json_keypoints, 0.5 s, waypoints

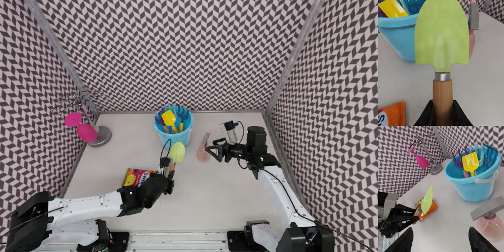R 301 -144 265, 42 86 -30, 74 -51 -44, 69. L 239 32 157, 80 -36 -48, -40 -92 1, 22. Camera -107 -58 881, 64 1 -77, 0 -100 -1
{"right": {"points": [250.7, -247.3, 301.1, 267.8, -121.6, 284.1, 333.6, -167.4, 245.0]}, "left": {"points": [143.2, 75.3, 214.6, 230.6, 13.0, 157.1, 247.7, 51.8, 156.5]}}

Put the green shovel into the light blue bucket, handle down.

{"right": {"points": [243.1, -217.1, 332.6, 264.6, -93.4, 317.4, 314.4, -133.9, 269.4]}, "left": {"points": [145.5, 87.1, 228.4, 227.0, 6.7, 189.1, 245.7, 32.3, 188.3]}}
